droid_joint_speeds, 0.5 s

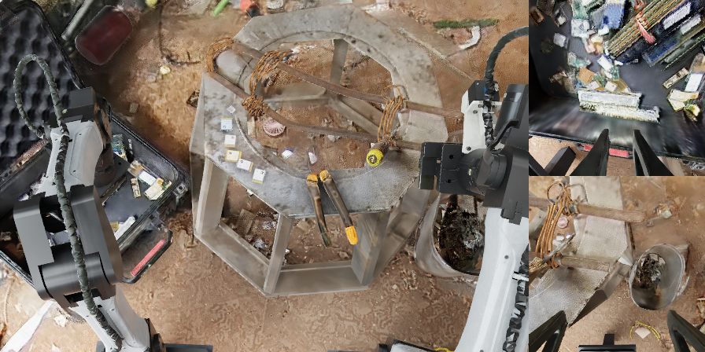R joints -14 77 99 -84 -7 -11, 276 -257 410, 48 0 -88, -2 -100 -1, 93. L joints 16 107 76 -62 -11 -43, 304 331 157, -11 17 -98, 85 -50 -18, 23. Camera -45 7 1096, 39 2 -92, 4 -100 0

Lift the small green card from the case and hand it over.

[0.00, 0.00, 0.00, 0.00, 0.00, 0.00, 0.00, 0.09, 0.19, -0.19, 0.38, 0.00, 0.06, 0.76]
